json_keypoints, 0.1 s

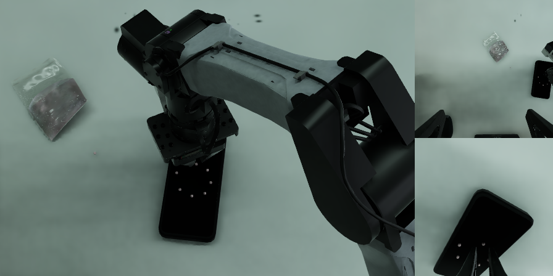R 303 12 39, -2 -2 -100, 35 -94 1, 16. L 267 273 306, 45 1 -89, -1 -100 -2, 95. Camera -83 17 823, 47 -3 -88, -6 -100 0
{"right": {"points": [306.0, 14.2, 159.0, 296.8, 28.9, 38.9, 309.3, -4.8, 39.2]}, "left": {"points": [213.2, 272.0, 413.7, 266.4, 216.1, 305.4, 267.6, 330.7, 307.5]}}

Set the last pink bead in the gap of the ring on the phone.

{"right": {"points": [308.2, 36.1, 188.6, 300.2, 53.6, 68.5, 313.9, 16.3, 68.7]}, "left": {"points": [213.2, 272.0, 413.8, 266.3, 216.1, 305.5, 267.6, 330.7, 307.5]}}
